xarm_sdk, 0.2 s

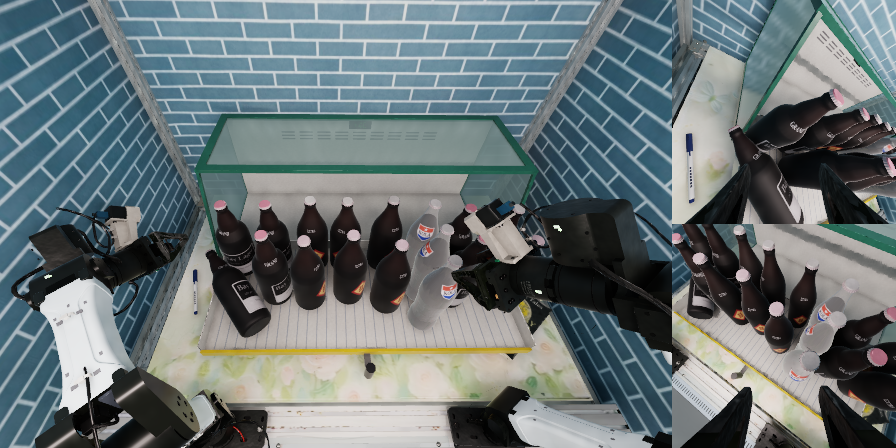R 192 -175 387, 58 39 -71, 56 -83 1, 59. L 316 409 286, 81 -38 -44, -4 -80 60, 60. Camera -61 61 798, 65 -2 -76, -1 -100 1
right.set_servo_cartesian([191.6, -174.9, 387.0, 179.2, -44.4, 34.7])
right.set_gripper_position(543)
left.set_servo_cartesian([315.9, 409.1, 286.3, 126.4, -41.4, 39.0])
left.set_gripper_position(552)

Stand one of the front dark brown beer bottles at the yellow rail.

right.set_servo_cartesian([191.5, -175.2, 386.9, 179.2, -44.3, 34.7])
right.set_gripper_position(550)
left.set_servo_cartesian([316.3, 413.3, 240.4, 114.2, -25.9, 46.2])
left.set_gripper_position(493)
